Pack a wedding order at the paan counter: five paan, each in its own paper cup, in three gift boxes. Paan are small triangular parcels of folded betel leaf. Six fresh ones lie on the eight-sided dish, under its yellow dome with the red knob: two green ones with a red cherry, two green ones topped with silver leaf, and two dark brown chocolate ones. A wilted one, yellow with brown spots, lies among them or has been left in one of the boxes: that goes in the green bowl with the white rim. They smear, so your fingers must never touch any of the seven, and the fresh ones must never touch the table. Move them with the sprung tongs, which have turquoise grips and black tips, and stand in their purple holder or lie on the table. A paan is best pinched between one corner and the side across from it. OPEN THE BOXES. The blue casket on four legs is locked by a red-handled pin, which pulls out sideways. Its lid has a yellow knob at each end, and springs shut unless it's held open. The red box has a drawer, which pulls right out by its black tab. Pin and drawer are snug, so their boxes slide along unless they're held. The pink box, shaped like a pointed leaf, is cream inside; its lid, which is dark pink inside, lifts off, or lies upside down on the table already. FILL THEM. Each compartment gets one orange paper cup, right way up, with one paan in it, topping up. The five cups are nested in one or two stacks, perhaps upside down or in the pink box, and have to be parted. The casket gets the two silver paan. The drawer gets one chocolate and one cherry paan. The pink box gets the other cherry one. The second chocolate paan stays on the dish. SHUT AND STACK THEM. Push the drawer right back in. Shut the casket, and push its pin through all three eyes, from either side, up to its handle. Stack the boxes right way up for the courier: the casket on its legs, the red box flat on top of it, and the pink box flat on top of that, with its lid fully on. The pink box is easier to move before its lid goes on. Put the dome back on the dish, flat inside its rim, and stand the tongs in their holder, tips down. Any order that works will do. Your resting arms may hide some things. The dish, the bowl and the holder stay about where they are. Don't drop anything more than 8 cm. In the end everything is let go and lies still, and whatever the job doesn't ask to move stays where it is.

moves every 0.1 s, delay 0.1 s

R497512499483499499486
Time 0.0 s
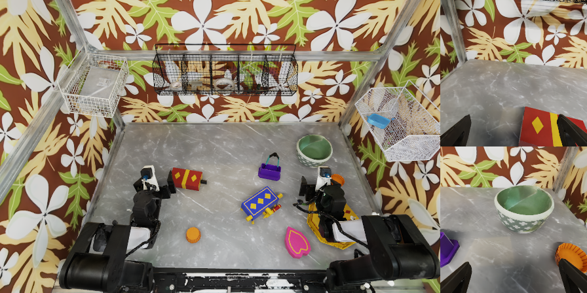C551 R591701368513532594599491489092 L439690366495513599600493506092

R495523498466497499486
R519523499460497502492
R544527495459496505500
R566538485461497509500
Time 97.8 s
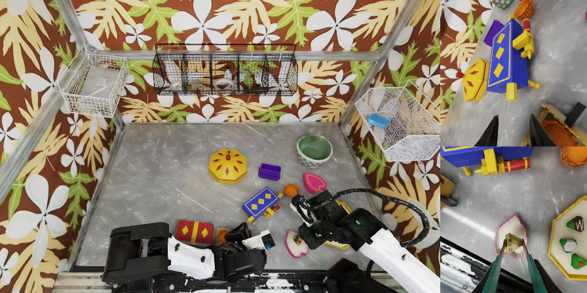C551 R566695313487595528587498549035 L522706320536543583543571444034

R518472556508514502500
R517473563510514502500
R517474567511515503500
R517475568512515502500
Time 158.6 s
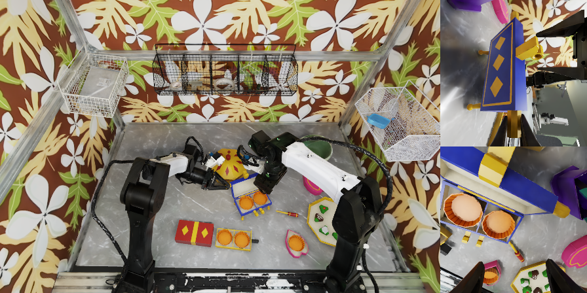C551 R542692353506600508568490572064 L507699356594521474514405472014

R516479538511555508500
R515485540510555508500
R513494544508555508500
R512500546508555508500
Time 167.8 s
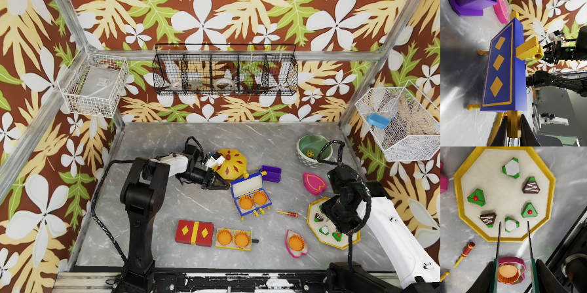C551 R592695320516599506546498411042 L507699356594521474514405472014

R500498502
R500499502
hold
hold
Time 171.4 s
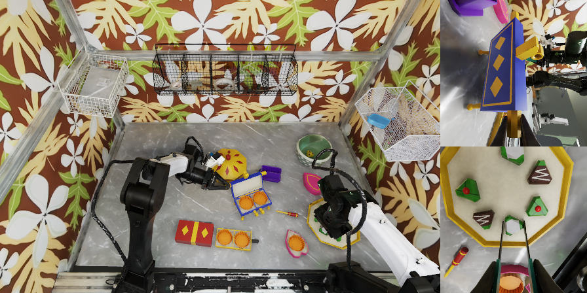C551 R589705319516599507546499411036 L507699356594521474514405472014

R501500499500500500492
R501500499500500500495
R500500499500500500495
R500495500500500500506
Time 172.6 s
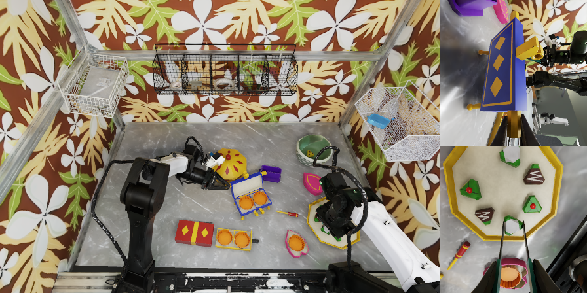C551 R589700318516599507546499411035 L507699356594521474514405472014

R472468516499474500500
R456471524499461500500
R448472528500455500500
R442476530501451501500
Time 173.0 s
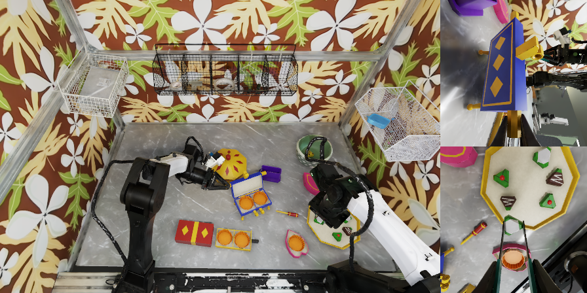C551 R580691324514599510567498426035 L507699356594521474514405472014

R438478532501448501500
R436483533501446502500
R434486535502445503500
R433492535502444503500
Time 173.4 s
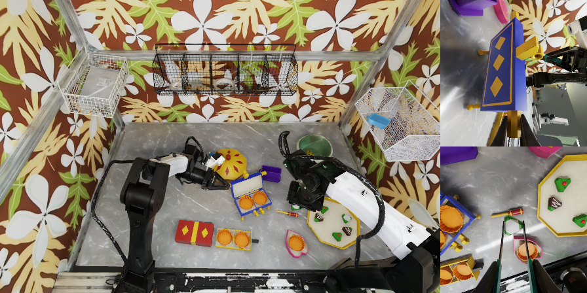C551 R561686333508599514595497470035 L507699356594521474514405472014

R432497535502443503500
R444501529502453503500
R457503521502464503500
R474498513502478503500
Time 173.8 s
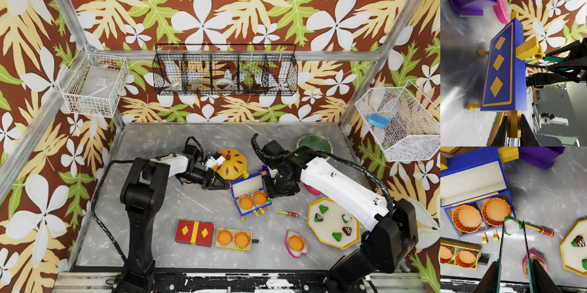C551 R544688342501599514598497519035 L507699356594521474514405472014

R482494508502487504500
R487492507502493505500
R489492506502495504500
R489492506502496504500
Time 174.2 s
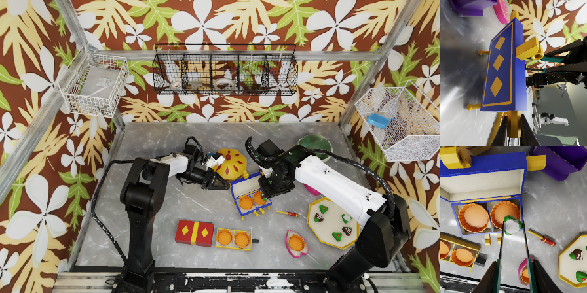C551 R541689344500599514595496531035 L507699356594521474514405472014

R489492506502497504500
R491494504501498504500
R494498502
R497501500
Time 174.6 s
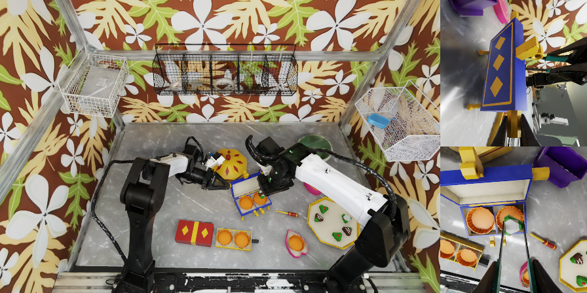C551 R539687345496599516594498533035 L507699356594521474514405472014

hold
hold
hold
hold
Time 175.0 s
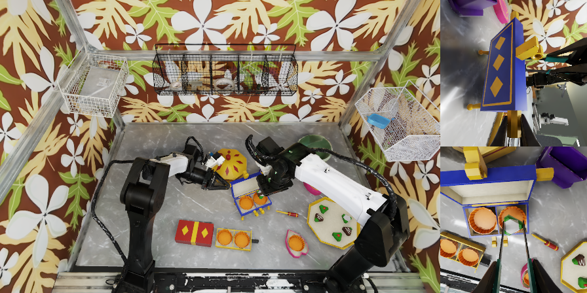C551 R539687345495599515594500534035 L507699356594521474514405472014

hold
R499503500501500499500
R499506499
R499508499
R501511498
R503514498
R504515497
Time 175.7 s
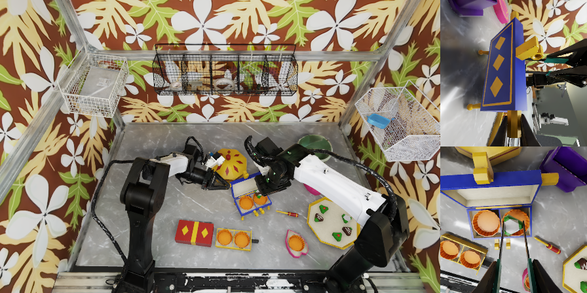C551 R537688345494598517594500535035 L507699356594521474514405472014

R505515497
R505516496499501498500
R505513496
R504508497
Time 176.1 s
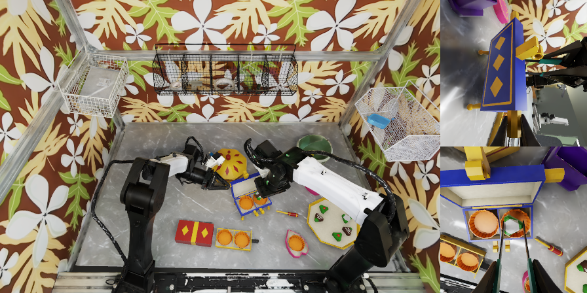C551 R537691345494599516594500535035 L507699356594521474514405472014

R504505498
R504505497
R505505497
R505505496
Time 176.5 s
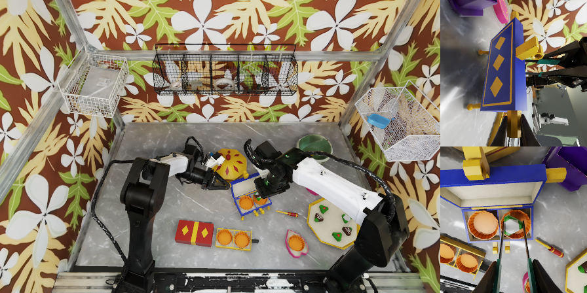C551 R537692345494598516594500535035 L507699356594521474514405472014

R505504497499501498514
R503501498
R502499499500501499495
R502499499500501499492
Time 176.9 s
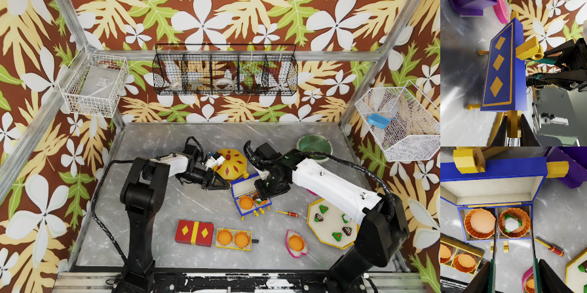C551 R538693344495599516594499535046 L507699356594521474514405472014

R502499499500501499492
hold
hold
hold
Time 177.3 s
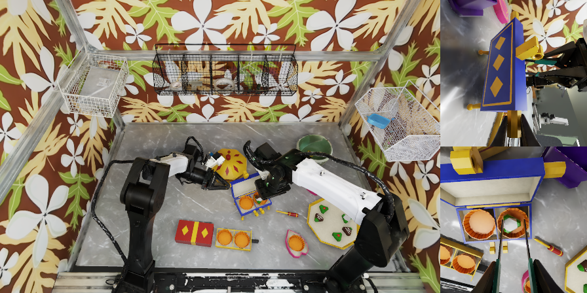C551 R538693345496599516594498534037 L507699356594521474514405472014

hold
hold
hold
hold
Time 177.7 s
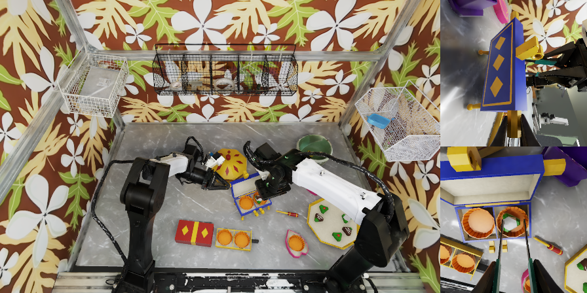C551 R539693344497599515594498534037 L507699356594521474514405472014

hold
R500492500
R500486500
R500483500
R499481501501500501500
